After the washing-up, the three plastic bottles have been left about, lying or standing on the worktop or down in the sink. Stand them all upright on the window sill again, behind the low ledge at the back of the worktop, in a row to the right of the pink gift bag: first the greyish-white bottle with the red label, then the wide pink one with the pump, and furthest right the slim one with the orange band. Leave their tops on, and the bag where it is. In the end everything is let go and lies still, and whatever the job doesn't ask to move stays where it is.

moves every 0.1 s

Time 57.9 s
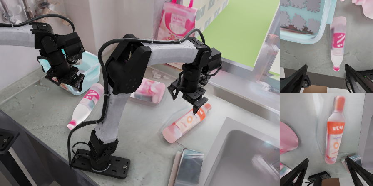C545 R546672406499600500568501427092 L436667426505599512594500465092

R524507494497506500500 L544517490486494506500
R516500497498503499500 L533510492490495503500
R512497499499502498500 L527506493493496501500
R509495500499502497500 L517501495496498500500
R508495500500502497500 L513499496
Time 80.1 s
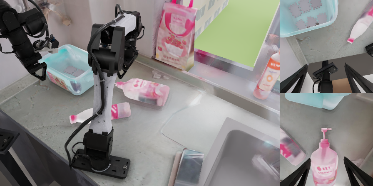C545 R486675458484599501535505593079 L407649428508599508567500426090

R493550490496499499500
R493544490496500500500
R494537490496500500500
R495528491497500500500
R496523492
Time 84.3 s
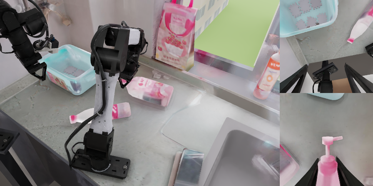C545 R487687455473596503538508592040 L407649428508599508567500426090

R509427521520511525490
R508426524521513525490
R509428527522514525490
R510433528521514525490
R510437529521514525490
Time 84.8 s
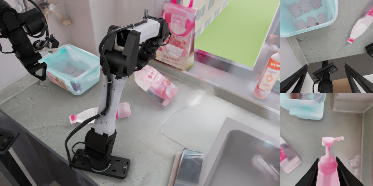C545 R497668462454585526552502585040 L407649428508599508567500426090

R511444529521514526490
R511446527520515527490
R510449526521514528490
R508450525522513528490
R506448525524512529490
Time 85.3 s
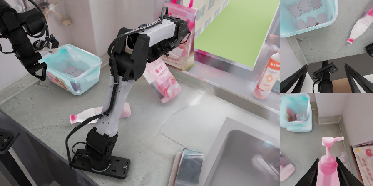C545 R509658469447568550568499573040 L407649428508599508567500426090

R504446524525510529490
R498439519525507530490
R492433513523505532490
R487425505521501533490
R483417497521498532490
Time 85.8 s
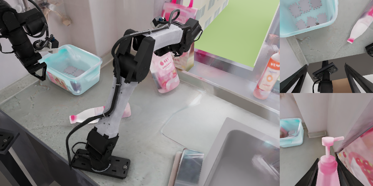C545 R517650478446545571578495562040 L407649428508599508567500426090

R478417491520494528490
R476417486518493524490
R474422483515492519490
R476425482514492514490
R476427481513492511490
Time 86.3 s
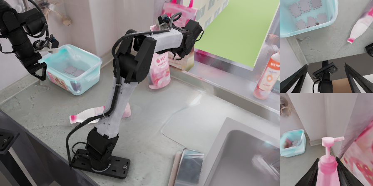C545 R517647480441530575580506560040 L407649428508599508567500426090

R477427481514492508490
R478428481515492507490
R478427482516492507490
R479430483516492506490
R479437485514492505490
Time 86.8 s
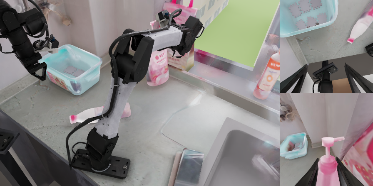C545 R516641479441527576580507560040 L407649428508599508567500426090

R481450487512492505490
R485465490510493504490
R490478494507494503490
R494488497505496503490
R497494499504497501490
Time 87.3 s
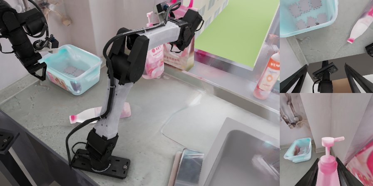C545 R512629476436517575576504565040 L407649428508599508567500426090

R499496500503498500490
hold
hold
hold
hold
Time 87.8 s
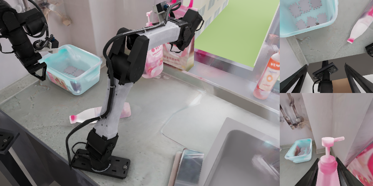C545 R511628476434516574575504566040 L407649428508599508567500426090

hold
hold
hold
hold
R501502501
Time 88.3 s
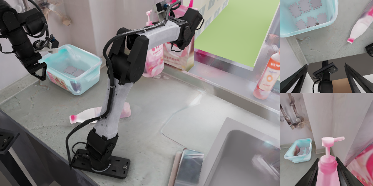C545 R511627476435516574575502566040 L407649428508599508567500426090

R501503501
R501503501
R509503496498505499490
R518503492497510497490
R532503484495519495490
R540503476492526496490
R547500473492532497490
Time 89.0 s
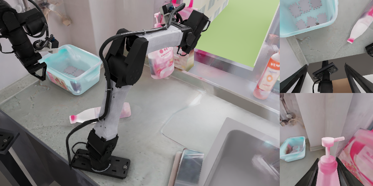C545 R522627472449519584585495553040 L407649428508599508567500426090

R550498473492535499490
R554500477493537501490
R557504480494539503490
R563506484495540504490
R568506485496542506490
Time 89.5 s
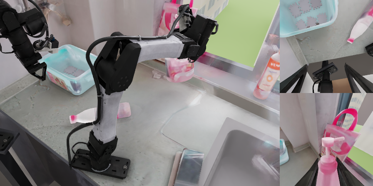C545 R542625464486521597598493516040 L407649428508599508567500426090

R575502488499544506490
R580498490501545505490
R586497493503546505490
R593500496504547506490
R602500498507546505490
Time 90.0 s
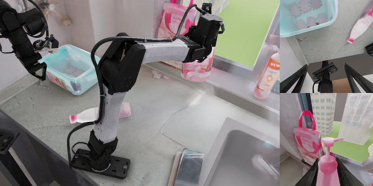C545 R566622463525518595597498475040 L407649428508599508567500426090

R608498495508545503490
R607495492509539500490
R605492489509534497490
R593494489506528495490
R581497491504524495490
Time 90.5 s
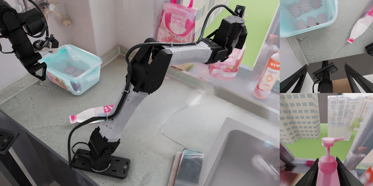C545 R600625465551513585586501448040 L407649428508599508567500426090

R561509496500520498490
R547518501498516500490
R536523501496515501490
R529521504496513499490
R523514501497513497490
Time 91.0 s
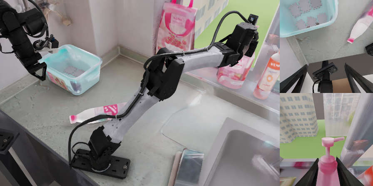C545 R612637466555522581582504443040 L407649428508599508567500426090

R519506499499512495490
R515501498500512494490
R515503497500512494490
R515505497500512495490
R514509496499511497490
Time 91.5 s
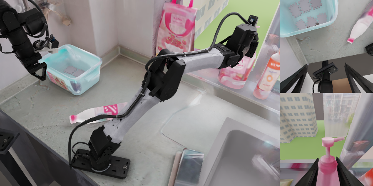C545 R613637467556520581582502443040 L407649428508599508567500426090

R513511496499511498490
R513511496499511498490
R513511496499511498490
R513512496498511498490
R512513496498511499490
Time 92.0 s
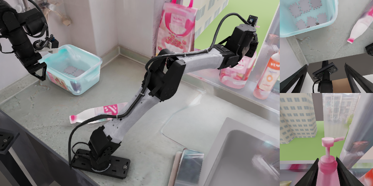C545 R613637467557518580581501442040 L407649428508599508567500426090

R511511495498510500490
R510508494498509500490
R509504493499507500490
R508504493499506500490
R506504494499504500490
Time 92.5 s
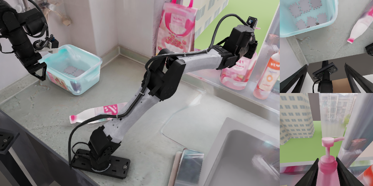C545 R615639467562519576577499437040 L407649428508599508567500426090

R504504496
R502504497
R502503498
R501504498
R501503499
R500503500
R500503500
R500503500
R500503500
R500503500
R500503500
R500503500
R500503500
R500502500
R500503500500500501540
R500502500500500501540
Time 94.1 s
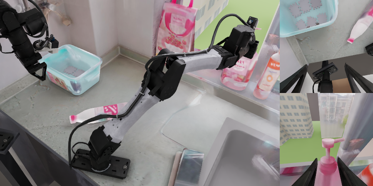C545 R616639467564518575576498435062 L407649428508599508567500426090

R500503500499500501539
R499504500499499502509
R499504500
R499502501
R499501501
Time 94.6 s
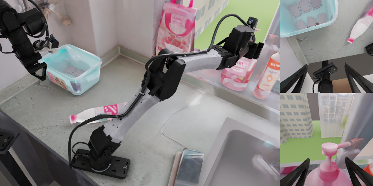C545 R616639466564519575576498435085 L407649428508599508567500426090

hold
R492495491
R484490480
R473483469
R468473460
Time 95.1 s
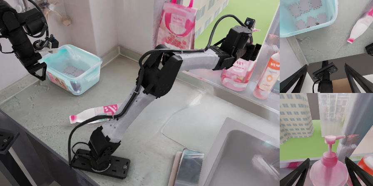C545 R611638463563521575577499436085 L407649428508599508567500426090

R457479467495498497506
R447491478488496495506
R435511493478492492500
R425526503470489490500
R419532507466485487500
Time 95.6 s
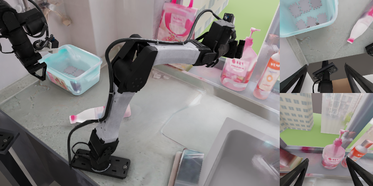C545 R590632452560530574580485441091 L407649428508599508567500426090

R420531502464483484500
R424528492463482482500
R426528486463480481500
R427528481464478481500
R428530477464476481500
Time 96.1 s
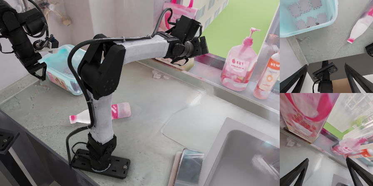C545 R552641450546557569585450484091 L407649428508599508567500426090

R430531471464473481500
R431532468464471481500
R432533467465468483500
R432534469466465485500
R432535471468463488500
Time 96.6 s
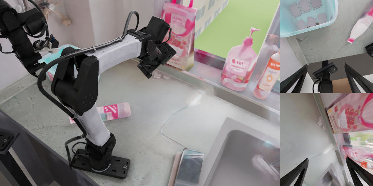C545 R521649437531577555569442543091 L407649428508599508567500426090

R431536472469462490500
R430537474471461493500
R430537474472460495500
R430538474473460498500
R430539473473461500500
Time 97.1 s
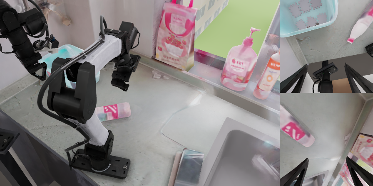C545 R490658428510593535529463588091 L407649428508599508567500426090

R434538470474463500500
R438539468474465501500
R450538467475470500500
R459536467477474499500
R473530471481480499500
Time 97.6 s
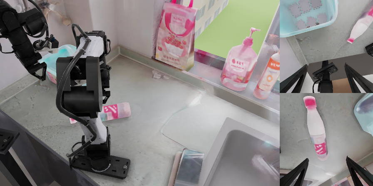C545 R467667419500599512487488598091 L407649428508599508567500426090

R482525476484485498500
R491520482488492498500
R496518486490495499500
R499516488492498499500
R500516488492498499500
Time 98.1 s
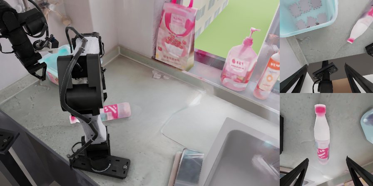C545 R464669417499600507478493597091 L407649428508599508567500426090

R500516488492498499500
R500516488492498499500
R500512491494499499500
R500507495496499499500
R500503497
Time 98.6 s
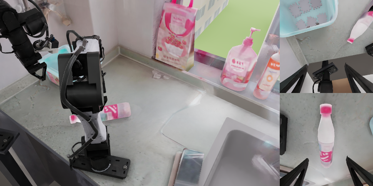C545 R464672414500600501477499597091 L407649428508599508567500426090

R500501498
hold
hold
hold
R500513500
R499525500
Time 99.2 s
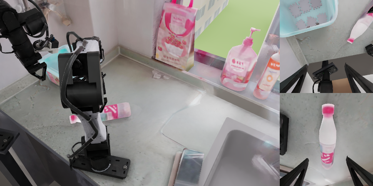C545 R463675413500600499477501597091 L407649428508599508567500426090

R499537500
R499542500
R499538499500501500500
R499531498
R500522500
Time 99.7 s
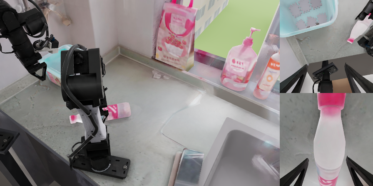C545 R463691412500600499476501597091 L407649428508599508567500426090

R500517501
R500509502
R500504503
R500500504
R500500504
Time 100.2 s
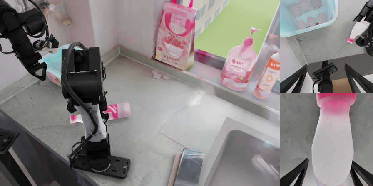C545 R463694412500600498476502597091 L407649428508599508567500426090

R500500504502502500460
R500500504502502500460
R500500503501502500460
R500500501500502500460
R500500501501502500460
